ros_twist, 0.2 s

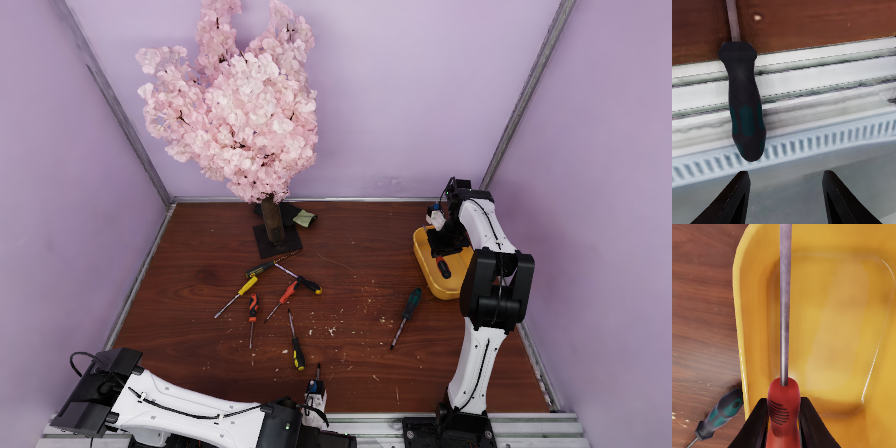R 431 -349 102, 12 7 -99, 18 -98 -5, 20. L -40 -16 77, 6 -20 -98, -12 -97 19, 52. Camera -125 -54 860, 66 0 -75, 0 -100 0

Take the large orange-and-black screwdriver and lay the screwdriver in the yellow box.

right_twist: {linear: {x: 0.002, y: -0.001, z: 0.000}, angular: {x: 0.02, y: -0.01, z: 0.01}}
right_gripper: {position: 0.000}
left_twist: {linear: {x: 0.009, y: -0.003, z: 0.004}, angular: {x: -0.01, y: 0.01, z: 0.02}}
left_gripper: {position: 0.052}
